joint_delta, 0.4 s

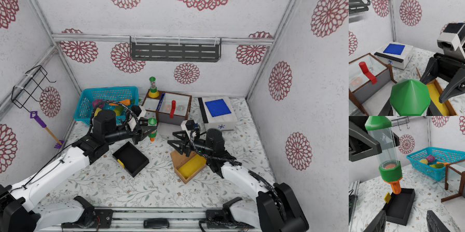R joints 24 69 31 28 -44 7, 267 -57 233, 37 92 -11, 90 -38 -21, 49. L joints -31 69 53 0 30 6, 282 28 305, 45 -87 -22, -89 -46 1, 32. Camera -147 -51 881, 64 -1 -77, 0 -100 2

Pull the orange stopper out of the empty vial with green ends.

R505532486636475447501 L497494512535505485486
